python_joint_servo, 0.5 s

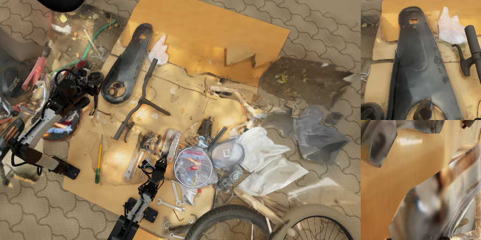R joints -1 78 15 30 -7 -95, 335 -267 52, 84 10 -54, 53 7 84, 37. L joints -2 105 92 -14 0 0, 556 258 267, 89 -3 -45, -3 -100 0, 81. Camera 374 -357 1244, 18 9 -98, 45 -90 0
right.servo_j([-0.023, 1.366, 0.270, 0.525, -0.123, -1.660])
right.gripper.move(0.037)
left.servo_j([-0.037, 1.829, 1.605, -0.239, -0.002, -0.006])
left.gripper.move(0.081)

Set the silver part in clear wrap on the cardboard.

right.servo_j([-0.014, 1.353, 0.275, 0.501, -0.126, -1.652])
right.gripper.move(0.027)
